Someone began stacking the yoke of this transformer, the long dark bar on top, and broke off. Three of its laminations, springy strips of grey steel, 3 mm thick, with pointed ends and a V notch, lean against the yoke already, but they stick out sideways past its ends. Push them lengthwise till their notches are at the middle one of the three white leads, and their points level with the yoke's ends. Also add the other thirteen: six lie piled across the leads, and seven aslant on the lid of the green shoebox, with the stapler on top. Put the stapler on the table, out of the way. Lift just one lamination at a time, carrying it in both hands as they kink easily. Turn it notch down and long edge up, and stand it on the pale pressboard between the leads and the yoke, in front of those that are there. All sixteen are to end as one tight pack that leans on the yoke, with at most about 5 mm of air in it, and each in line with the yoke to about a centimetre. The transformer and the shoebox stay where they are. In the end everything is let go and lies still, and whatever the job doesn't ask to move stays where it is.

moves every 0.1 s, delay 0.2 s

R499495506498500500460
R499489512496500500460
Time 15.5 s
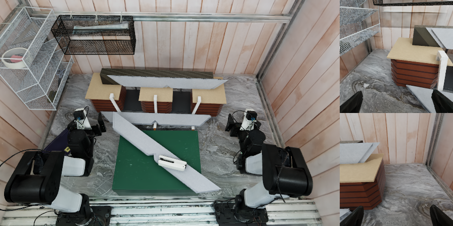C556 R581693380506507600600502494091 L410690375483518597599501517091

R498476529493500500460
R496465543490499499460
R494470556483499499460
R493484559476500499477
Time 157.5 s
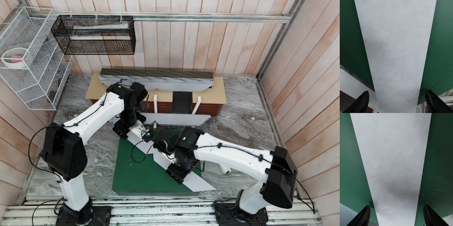C556 R514697313499600504563498578074 L462696354493600500436496423074

R495503503
R495503503 L498499499
R495503503 L498498499
R495502503 L498498499
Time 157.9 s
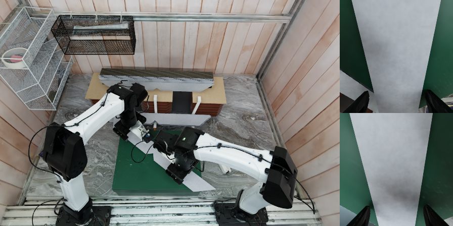C556 R514697313498600504563498578074 L462697354493600501436496423074

R495502503 L498497499
R496502503 L498498499
R496503503 L498499499
R497503502 L498499499
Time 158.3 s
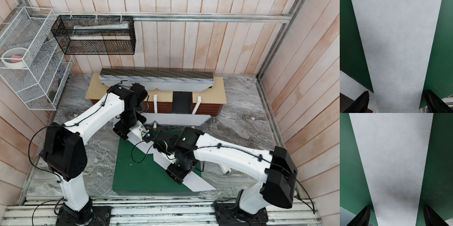C556 R513698314498600504563498578074 L462697354493600501436496423074

R497502501 L499499499
R498502501
R498502501 L499500499
R499502502
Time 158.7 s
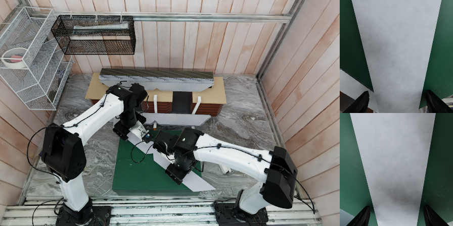C556 R513698314497600505563498578074 L462697354493600502436497423074

R499501501
hold
hold
hold
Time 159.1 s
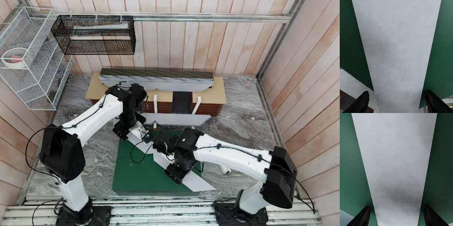C556 R512698314497600505562498578074 L462697354494600503436499423074

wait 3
R500501500500500500476 L500501499499499500476
R500501500500500500476 L500501499499499500476
R500501500500500500488 L501500500500499500487
R500501500500500500492 L501501499499500500491
R500501500500500500492 L500500500499500500491
